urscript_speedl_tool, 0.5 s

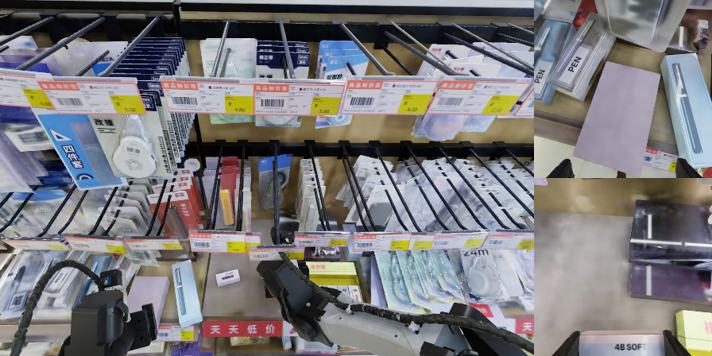R 48 658 359, -8 60 80, 99 0 11, 58. L -270 619 225, -18 71 68, 97 0 26, 73. Camera 737, 1 70 72, 100 -2 0

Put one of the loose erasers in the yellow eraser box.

speedl(in_tool([-0.020, 0.115, -0.014, 0.00, 0.03, 0.00]), a=5) # right
rq_move(111) # right
speedl(in_tool([0.000, 0.000, 0.000, 0.00, 0.00, 0.00]), a=5) # left
rq_move(53) # left
